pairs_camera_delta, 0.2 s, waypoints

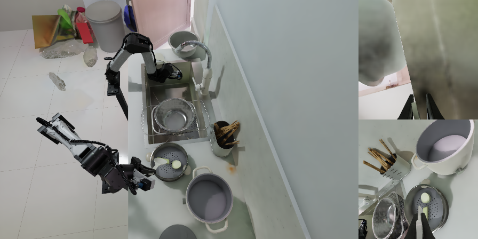R -106 209 759, 81 14 57, -23 97 9, 4. L -70 -403 1401, 27 -70 66, -20 63 75, 17. Camera 1245, 0 -49 -87

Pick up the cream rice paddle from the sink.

R: grip=-4 | L: position x=-1 y=-5 z=-31 rotation rx=-2.2 ry=+2.0 rz=+0.1 grip=-17
